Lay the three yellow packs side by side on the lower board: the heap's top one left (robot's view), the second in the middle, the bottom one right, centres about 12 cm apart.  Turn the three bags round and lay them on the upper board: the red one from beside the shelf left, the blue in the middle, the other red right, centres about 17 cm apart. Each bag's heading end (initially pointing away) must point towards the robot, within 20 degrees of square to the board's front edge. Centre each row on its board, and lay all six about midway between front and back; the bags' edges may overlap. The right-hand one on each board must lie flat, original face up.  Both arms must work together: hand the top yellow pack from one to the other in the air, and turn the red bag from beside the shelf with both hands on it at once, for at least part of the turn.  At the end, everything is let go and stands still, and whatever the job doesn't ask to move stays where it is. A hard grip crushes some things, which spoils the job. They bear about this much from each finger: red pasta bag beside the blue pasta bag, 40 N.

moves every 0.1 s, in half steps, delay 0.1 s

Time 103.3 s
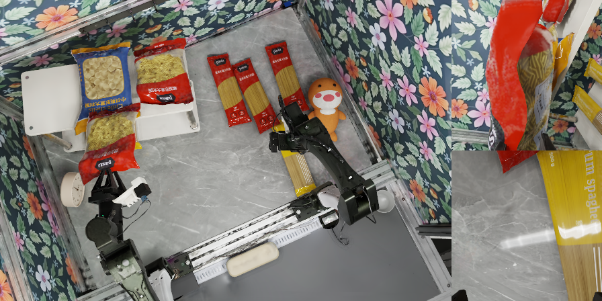C579 R554851319479598496598521507092 L422773291489513599536593492026

R560570517508458466500 L419370544543532534490
R545570510503462475500 L418370542542532539490
R530542507503474483500 L417368543539530543490
R522520508504484489500 L417368543538528548490
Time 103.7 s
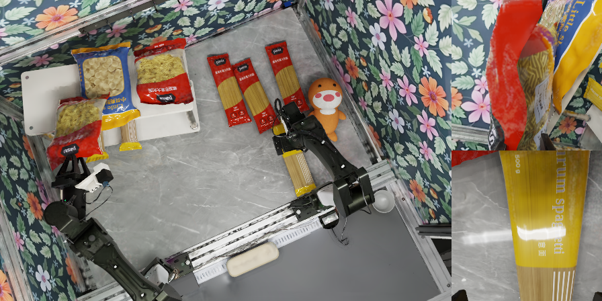C579 R561861321494600496596507527092 L398774301492512599540591492026

R519504504502492491500 L433378552534526549490
R520502498500496492500 L447392561530524549490
R521502492497500493500 L474416576523524546490
R520502490497500493500 L490434587518522543490
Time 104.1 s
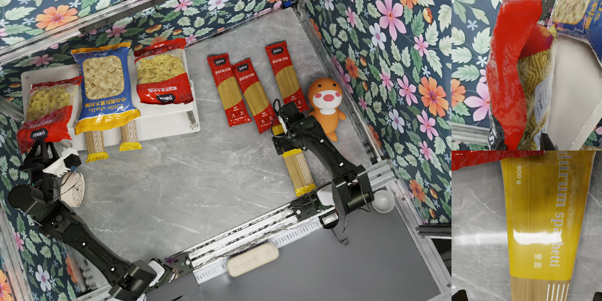C579 R560863323495600499594505532092 L378773312494511599536593492026

R520502490497500493500 L508454586513520536490
R520502490497502493500 L518468582510518531490
R520502490497502493500 L519480557506516523490
R520502490497502493500 L515482538504514520490
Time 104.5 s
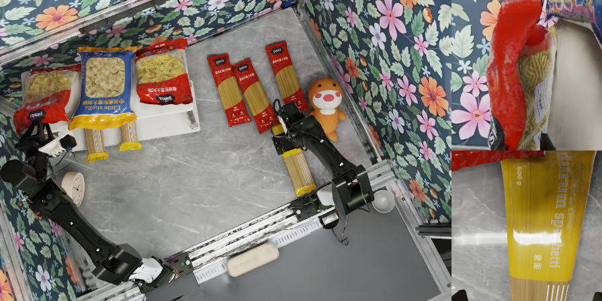C579 R560863323495600499594505533092 L374779326497515599532594486025

R520502490496502491500 L510494520501510514490
R520500490494502491500 L507514515496510509490
R520500490495502493500 L505524513495510505490
R520500490495502493500 L503532514493510503490
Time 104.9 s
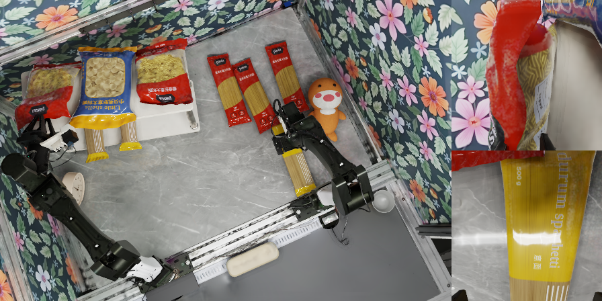C579 R561863323495600499594505533092 L374779329498517598530594484025

R520500490495502493500 L505530513494510503490
R520500488495502493500 L507528513494512503490
R518500488495502493500 L507528513494512501490
R516500489497500493500 L507528513494512501490
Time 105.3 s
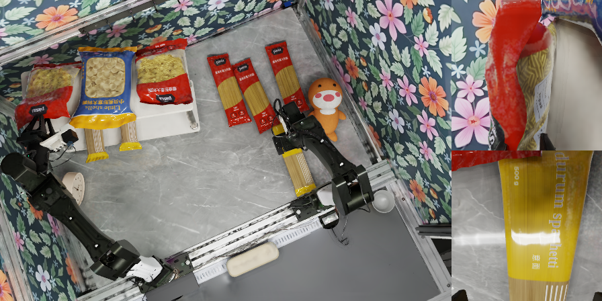C579 R561863323495600499594505532092 L374780329497518598529594484025

R516500489497500493500 L507528513494512503490
R516500489497500493500 L507528513494512503490
R516500489495500493500 L507528513496512503490
R514500489495500493500 L507528513496512503490
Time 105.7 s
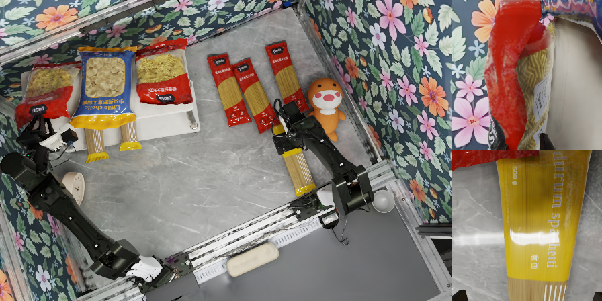C579 R561863323495600499595505532092 L374780329497519598529594483025

R514500489495500493500 L509528513496512503490
R514500489495500493500 L509528513496512503490
R514500489497500493500 L509528513496512503490
R514500489497500493500 L509528513496512503490
R513500491497500494500 L509528513496512501490
R511500492 L509526513496512501490
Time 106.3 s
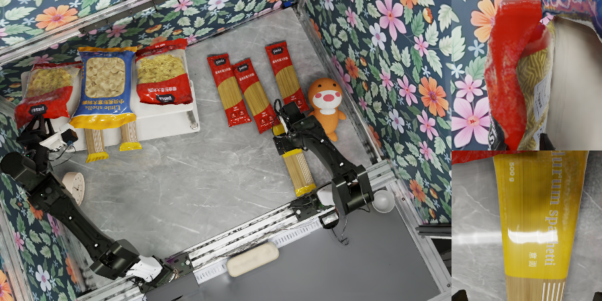C579 R562863323496600499595504532092 L373780329497519598529594483025

R509500492 L510522510496510501490
R509500492 L513514506498510500490
R509500492 L513512506498510498490
R509500492 L513510506498510498490
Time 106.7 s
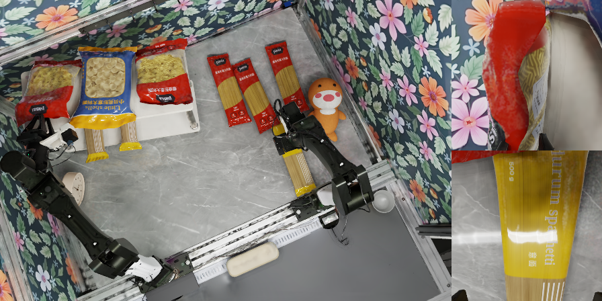C579 R562863323497600499594504533092 L373782330497520598528594482023

R509500492 L513510506498510498490
R509500492 L513510506498510498490
R507500495 L513510506498510498490
R504500497 L513510506498510498490
L513510506498510498490
